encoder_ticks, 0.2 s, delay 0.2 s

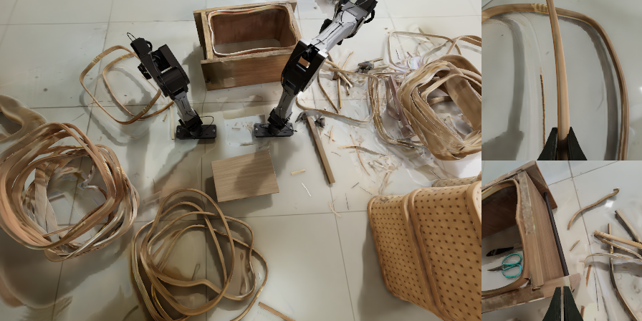R joints -45 89 89 -59 -34 -22, 326 -392 271, 69 10 -71, -13 -96 -26, 4. L joints 35 86 45 -7 -2 -2, 313 421 97, 52 41 -75, 61 -79 0, 11. Camera -414 5 898, 28 -3 -96, -4 -100 2
1534,3060,3059,1373,1660,1794,4,2446,3025,2556,1965,2027,2024,11

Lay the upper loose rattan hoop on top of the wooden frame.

1534,3060,3059,1373,1660,1794,4,2378,2946,2771,1707,2031,2028,0
